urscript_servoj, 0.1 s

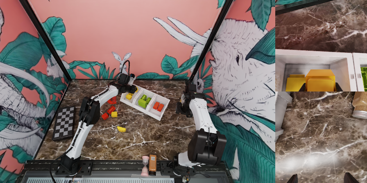R joints -10 84 72 -64 0 0, 298 -355 163, 23 -5 -97, -18 -98 1, 55. L joints -29 144 126 -27 10 -8, 559 -41 90, 52 -49 -70, -49 -84 23, 31. Camera -118 -61 887, 63 -1 -77, 0 -100 1
servoj([-0.1703, 1.4645, 1.2537, -1.1194, 0.0087, 0.0048]) # right
rq_move(102) # right
servoj([-0.5063, 2.5210, 2.2013, -0.4646, 0.1750, -0.1409]) # left
rq_move(170) # left

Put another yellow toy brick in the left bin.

servoj([-0.5245, 2.6064, 2.3141, -0.6274, 0.1219, -0.1042]) # left
rq_move(255) # left
